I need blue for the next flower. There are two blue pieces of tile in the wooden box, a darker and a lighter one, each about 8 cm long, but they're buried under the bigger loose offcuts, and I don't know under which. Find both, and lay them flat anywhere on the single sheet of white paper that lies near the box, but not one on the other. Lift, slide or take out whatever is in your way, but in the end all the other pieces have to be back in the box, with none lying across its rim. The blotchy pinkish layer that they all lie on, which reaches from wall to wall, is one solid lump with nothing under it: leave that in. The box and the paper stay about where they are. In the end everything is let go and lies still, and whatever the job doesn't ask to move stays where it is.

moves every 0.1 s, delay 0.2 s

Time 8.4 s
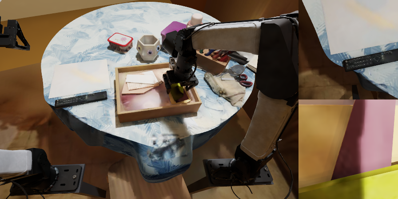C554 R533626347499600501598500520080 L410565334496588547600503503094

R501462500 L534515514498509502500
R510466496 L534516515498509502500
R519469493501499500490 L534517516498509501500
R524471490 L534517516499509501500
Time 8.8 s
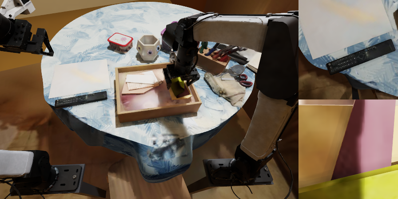C554 R533618348500600500598500520080 L423571337502590543599503488094

R532474490502497501490 L535518516499510501500
R536481488502496500490 L537517516499510501500
R538488486501495500490 L537517517499510501500
R538491486501495500490 L537517517499510501500
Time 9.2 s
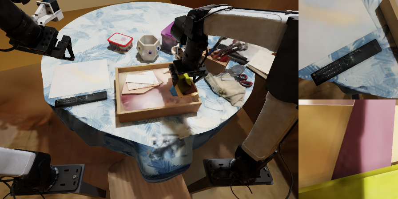C554 R539613347499600500598501520080 L435577341507592539597504474094

R537491488502494500490 L537518516499511500500
R536490489503494500490 L537517515499511500500
R535490490503494500490 L538517515500511500500
R536492491503493500490 L540517515500512500500
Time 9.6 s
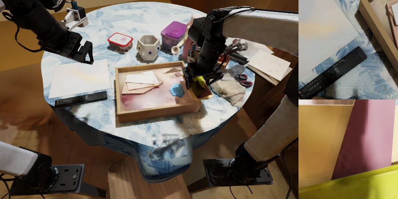C554 R551612343500600498598500521080 L447583345511593536592504462094

R536493491503493500490 L541515516500513499500
R533498491503493500490 L541515517501514499500
R529503492504494500490 L542512518502514498500
R526507493504494500490 L544509517503515497500
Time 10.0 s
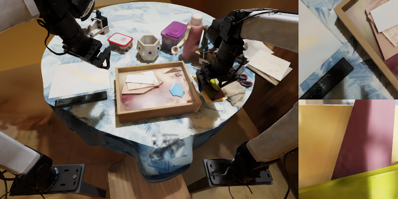C554 R562612340500600498597501524080 L458589348513594532588504452094

R518512497504494500490 L545509517503515496500
R511516501505495500490 L546510517502515496500
R506518503505496500490 L545511517502515497500
R504519504505497500490 L545512516502515496500
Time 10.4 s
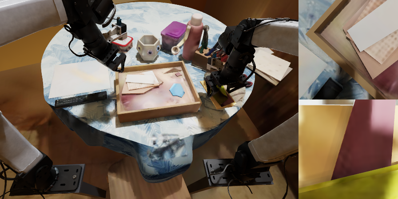C554 R571617336500600496596501527080 L471596353518594528579503439094

R503518506506498500490 L545513515502516496500
R502519507505499500490 L544513515502515496500
R502512506504499500490 L545513515502515496500
R502506506504499500490 L542512513502514496500
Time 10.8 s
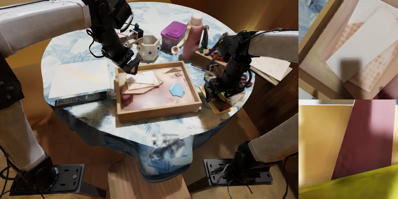C554 R571624336499600498596501529080 L483603357523594525570502429094

R502501505503499500490 L537511511502513496500
R502500503 L531508509501512496500
R502500501 L524504506501509497500
R502500501 L521502505501508497500
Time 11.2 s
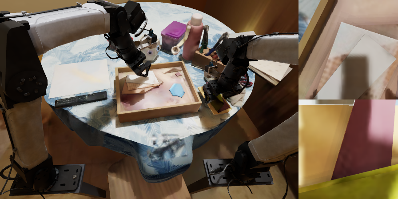C554 R571626337499600500596501529080 L493608361526594523562502422094

R502500500 L519502503501507497500
R502500500 L519502503501507497500
R502500500 L518503504501506497500
R502500500 L517502503500506497500
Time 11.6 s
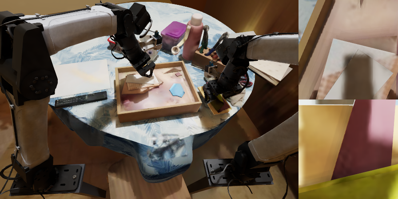C554 R571626337499600500596501530080 L497610363529593522557502418094

R502500500 L517502503500505497500
R502500500 L517502503500505497500
R502500500 L515502502500505498500
R502500500 L513501501500504498500
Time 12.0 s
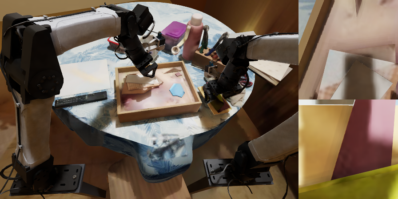C554 R571626337499600500596501530080 L500612364530593521554502416094

L510500500500504498500
L508499499500503498500
L508498499500503498500
L508499499500503498500
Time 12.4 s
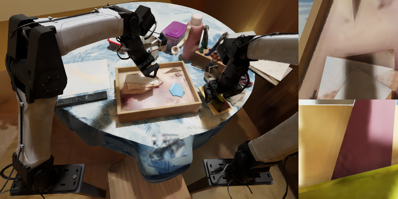C554 R572627337499600500595501530080 L502612364531593521553502415094

L508499499500503498500
L508499499500503498500
L508499499500502498500
L508499499500502498500
L507499499
L506499500
L505499500
L505499500
